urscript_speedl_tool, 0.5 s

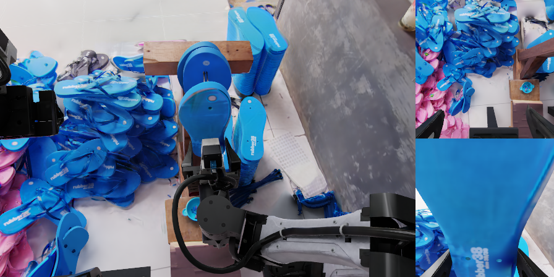R 29 501 247, -8 5 100, 99 -8 8, 70. L -268 371 222, -5 89 45, 99 -1 12, 92. Camera 951, 5 88 46, 100 -5 0

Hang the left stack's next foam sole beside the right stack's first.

speedl(in_tool([-0.003, -0.002, 0.020, 0.06, -0.01, 0.01]), a=5) # right
rq_move(174) # right
speedl(in_tool([0.000, 0.000, 0.000, 0.00, 0.00, 0.00]), a=5) # left
rq_move(0) # left
